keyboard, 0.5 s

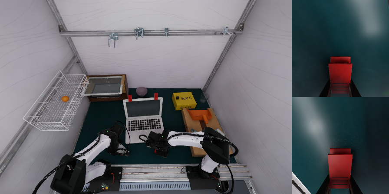R 105 873 255, 0 100 0, 31 0 95, 26. L -205 873 267, 0 100 1, -43 1 -90, 27. Camera 890, 0 75 66, 100 0 0

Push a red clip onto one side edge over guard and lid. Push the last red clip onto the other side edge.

R> a1 r27 w12 i3 q3 j1 x26 L> a3 r31 w12 i3 q1 x27
